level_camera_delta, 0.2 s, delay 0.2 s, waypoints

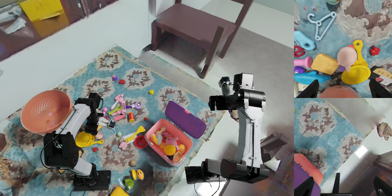R 349 669 397, -1 89 45, 100 -1 3, 95. L -306 871 358, -9 99 -7, -15 -8 -99, 81. Camera 979, -1 84 54, 100 1 0

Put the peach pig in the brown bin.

L500500493496499500499
